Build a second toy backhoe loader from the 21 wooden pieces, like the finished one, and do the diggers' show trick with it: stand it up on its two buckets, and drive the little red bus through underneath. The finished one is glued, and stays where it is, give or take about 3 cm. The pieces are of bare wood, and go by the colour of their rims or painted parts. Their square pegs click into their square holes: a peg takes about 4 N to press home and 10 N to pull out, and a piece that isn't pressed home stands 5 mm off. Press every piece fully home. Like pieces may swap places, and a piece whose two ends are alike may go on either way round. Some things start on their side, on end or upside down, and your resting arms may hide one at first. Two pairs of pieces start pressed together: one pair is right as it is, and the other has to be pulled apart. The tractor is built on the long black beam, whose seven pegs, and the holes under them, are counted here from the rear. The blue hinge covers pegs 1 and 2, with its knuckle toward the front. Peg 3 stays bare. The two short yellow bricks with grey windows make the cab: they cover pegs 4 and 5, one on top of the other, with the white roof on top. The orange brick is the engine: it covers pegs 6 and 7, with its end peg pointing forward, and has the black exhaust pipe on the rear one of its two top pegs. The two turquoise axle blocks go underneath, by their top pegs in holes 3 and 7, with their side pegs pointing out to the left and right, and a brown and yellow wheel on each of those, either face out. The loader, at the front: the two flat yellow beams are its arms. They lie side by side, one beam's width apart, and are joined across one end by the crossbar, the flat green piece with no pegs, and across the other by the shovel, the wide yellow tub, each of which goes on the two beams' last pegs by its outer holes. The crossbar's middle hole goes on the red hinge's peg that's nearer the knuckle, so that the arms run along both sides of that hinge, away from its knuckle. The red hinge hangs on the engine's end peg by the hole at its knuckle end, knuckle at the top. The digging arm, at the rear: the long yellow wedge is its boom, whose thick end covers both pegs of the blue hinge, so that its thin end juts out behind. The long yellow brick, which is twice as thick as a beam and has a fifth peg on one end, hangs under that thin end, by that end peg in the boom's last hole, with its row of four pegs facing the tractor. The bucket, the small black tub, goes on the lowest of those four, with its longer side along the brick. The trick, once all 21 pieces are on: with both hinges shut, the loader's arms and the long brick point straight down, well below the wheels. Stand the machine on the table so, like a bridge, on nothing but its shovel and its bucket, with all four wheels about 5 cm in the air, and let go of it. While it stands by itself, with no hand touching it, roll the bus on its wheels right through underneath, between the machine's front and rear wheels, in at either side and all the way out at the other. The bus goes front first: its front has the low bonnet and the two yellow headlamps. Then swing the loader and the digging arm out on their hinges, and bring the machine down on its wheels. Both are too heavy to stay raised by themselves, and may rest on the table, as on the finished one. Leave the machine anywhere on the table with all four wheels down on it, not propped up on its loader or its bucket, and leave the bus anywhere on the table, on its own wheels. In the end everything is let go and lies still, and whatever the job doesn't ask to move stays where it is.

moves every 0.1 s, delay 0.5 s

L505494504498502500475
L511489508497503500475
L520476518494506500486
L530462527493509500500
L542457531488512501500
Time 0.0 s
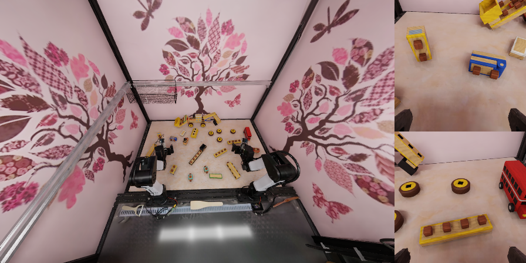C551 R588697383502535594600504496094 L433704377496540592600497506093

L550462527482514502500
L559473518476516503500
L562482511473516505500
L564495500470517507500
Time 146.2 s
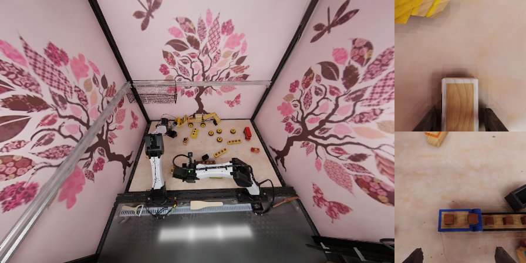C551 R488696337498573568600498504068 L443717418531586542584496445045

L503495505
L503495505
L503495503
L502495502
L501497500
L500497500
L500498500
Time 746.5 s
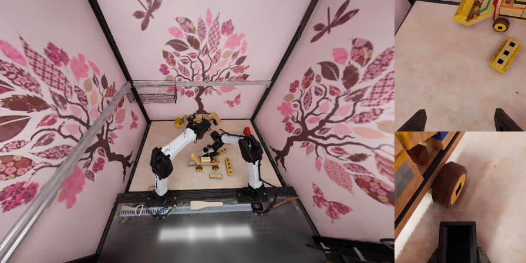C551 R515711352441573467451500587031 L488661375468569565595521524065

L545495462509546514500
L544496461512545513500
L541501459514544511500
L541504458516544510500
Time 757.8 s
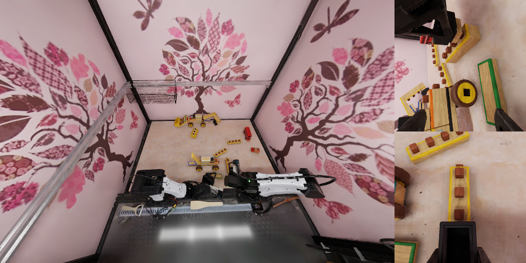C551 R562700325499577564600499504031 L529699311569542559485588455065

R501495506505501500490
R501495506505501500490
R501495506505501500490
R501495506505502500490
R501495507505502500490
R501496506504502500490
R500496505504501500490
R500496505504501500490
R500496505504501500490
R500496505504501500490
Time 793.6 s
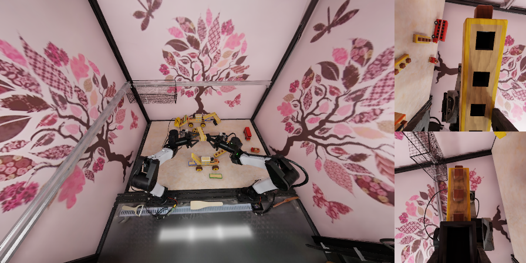C551 R520662372412500548491598485031 L502664369592510539503402517058

R480504471500483498490 L514489500503503499500
R481504471500483498490 L514489501502503499500
R480504471500483498490 L514489500503503499500
R480504471500483498490 L514489500503503499500
R480504471500483498490 L514489500502503499500
R481504471500483498490 L514489501502503499500
R480504471500483498490 L514489501503503499500
R480504471500483498490 L514489500503503499500
R480504471500483498490 L514489500502503499500
R480504471500483498490 L514489500502503499500
R480504471500483498490 L514489500503503499500
R481504471500483498490 L514489501502503499500
R480504471500483498490 L514489501502503499500
R480504471500483498490 L514489500503503499500
R480504471500483498490 L514489500502503499500
R480505471500483498490 L514489501502503499500
R480504471500483498490 L514490501502503499500
R481504471500483498490 L514489500503503499500
R480504471500483498490 L514489500502503499500
R480504471500483498490 L514490500502503499500
R480505471500483498490 L514489501502503499500
R480504471500483498490 L514489501502503499500
R480504471500483498490 L514489500502503499500
R480504471500483498490 L514490501502503499500
R480504471500483498490 L514490500502503499500
R480505471500483498490 L514489500502503499500
R480505471500483498490 L514489500502503499500
R480504471500483498490 L514489500502503499500
R480505471500483498490 L514490500502503499500
R480505471500483498490 L514490501502503499500
R480505471500483498490 L514490500502503499500
R480504471500483498490 L514490500502503499500
R480504471500483498490 L514489500502503499500
R480505471500483498490 L514490500502503499500
R480504471500483498490 L514490500502503499500
R480504471500483498490 L514489500502503499500
R480504471500483498490 L514490500502503499500
R480504471500483498490 L514489500502503499500
R480505471500483498490 L514490500502503499500
R480504471500483498490 L514490500502503499500
R480504471500483498490 L514490500502503499500
R481504472500483498490 L514490500502503499500
R480504471500483498490 L514490500502503499500
R480504471500483498490 L514490501502503499500
R480504471500483498490 L514490500502503499500
R480504471500483498490 L526484508502509500500
R480504471500483498490 L539479515502514501500
R480505470500482498490 L540478513502514501500
R474508464500478498490 L535480504503509501500
R469511459499475497490 L529486493502506500500
R493510488499491497490 L513495497
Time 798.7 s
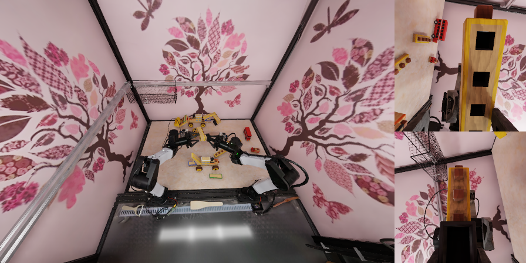C551 R520662372413499549491598485031 L502664370592510538503402517058

R502511501497498497490 L506496501
R502511501497498497490 L504496502
R502511501497498497490 L501498502
R502511501497498497490 L499500502
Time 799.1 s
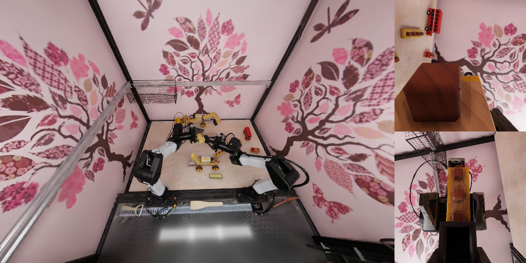C551 R515660365408498538492599486031 L511659373596509528505401515058

R502511501497498497490 L497501502
R502511502497498497490 L495503502
R502511502497499497490 L495504502
R502511504497500498490 L496504501
R503510506497502498490 L498502501
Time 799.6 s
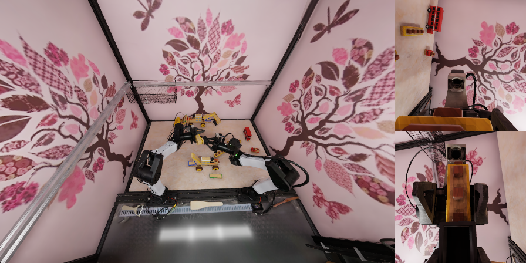C551 R514660364406497535492599487031 L511660373596510527506401516058

R503510506497502498490
R504509507497502498490
R504509507497503498490
R504509507497503498490 L501500502
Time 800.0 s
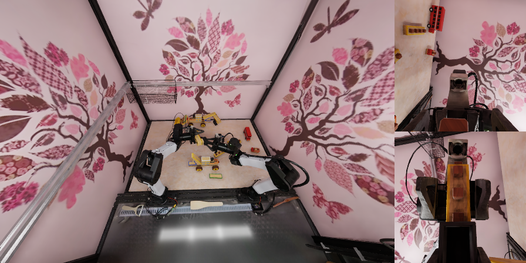C551 R513660362405498532493599486031 L510661373596510526506402517058

R504509507497503498490 L501500502
R504509507497503498490 L501500502
R504509507497503498490 L500500502
R504509507497503498490 L500500502
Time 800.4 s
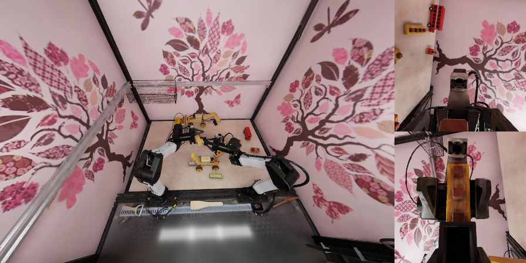C551 R513661362405498532493599486031 L510661372596510526506401516058

R503508507498502498490 L500499502
R503507506498502499490 L500498501
R502507506498502499490 L501498501
R502506505498503499490 L500497501
R502506505498503499490 L500497501
R502506505498503499490 L500497501
R502506505498503499490 L501497501
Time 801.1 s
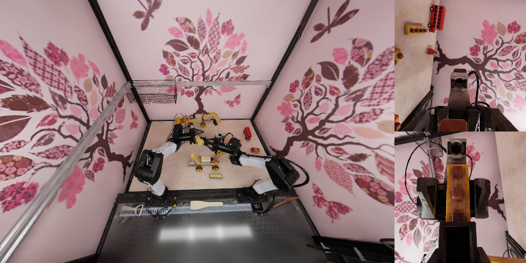C551 R513661362405499531494599485031 L510662373596510526506401516058

R502506505498503499490 L500497501
R502506505498503499490 L500497501
R502506505498503499490 L500497501
R502506505498503499490 L501497501
R502505505 L500497501
R502504504 L500497501
R501502503 L500497501
R501501502 L501497501
R501500502 L500497501
R501500502 L500497501
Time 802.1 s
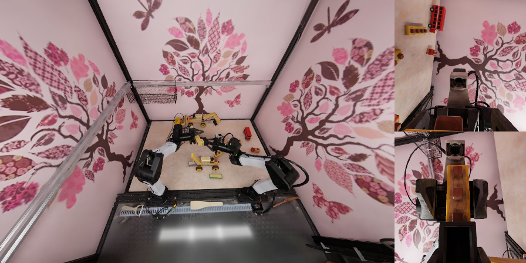C551 R514662363405500532495599484031 L509662373596510526506401516058

R501499502 L500497501
R501499502 L500497501
L500497501
R501499501 L500497501
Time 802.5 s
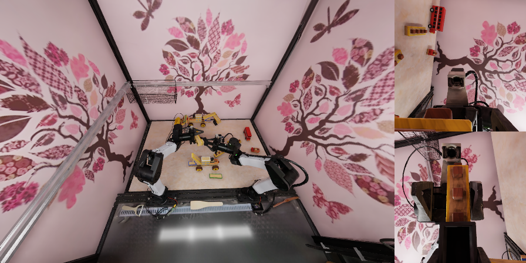C551 R514663363406501533495598483031 L509662373596510526506401516058

R501499501 L500497501
R501499501 L500497501
L501497501
R501499501 L501497500
R501499501 L501497500501500500460
L500498501501500500460
L500496501501500500460
R500506499 L500495501501500499472
R500506499 L500495501500500499472
R500506499 L501495500500500499472
R500505499 L501495500
R500505499 L501495500
